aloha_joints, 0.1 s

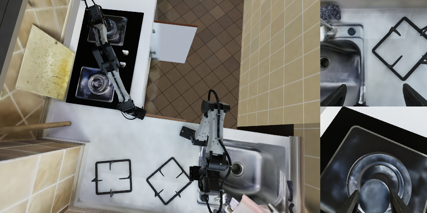R joints -139 137 117 -31 0 0, -465 -632 87, -47 -40 -79, -66 75 1, 45. L joints 15 51 58 -67 0 0, 201 285 214, 47 14 -87, 27 -96 0, 83. Camera 53 3 1070, -14 -6 -99, -38 92 0
[0.265, 0.885, 1.005, -1.175, -0.002, -0.003, 0.88, -2.433, 2.400, 2.035, -0.538, -0.001, -0.008, 0.48]

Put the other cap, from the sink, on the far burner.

[0.265, 0.885, 1.005, -1.175, -0.002, -0.003, 0.89, -2.448, 2.437, 2.047, -0.476, 0.002, 0.002, 0.00]
